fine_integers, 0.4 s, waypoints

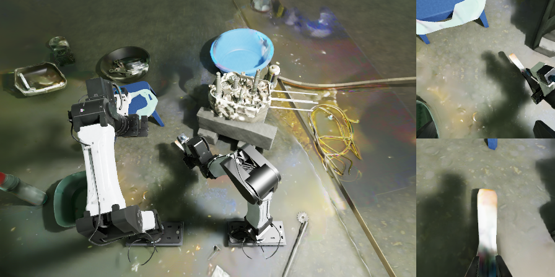R 331 81 55, 59 49 -64, 66 -75 5, 16. L 273 234 321, 44 -2 -90, 2 -100 3, 95. Camera -136 -31 915, 53 2 -85, 0 -100 -2
33075,8149,5487,-24500,-9657,-11712,1643,27349,23416,32091,30375,400,7074,9460

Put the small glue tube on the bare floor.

33108,8131,3024,-24771,-9438,-11779,1170,27337,23412,32095,30374,401,7071,9460
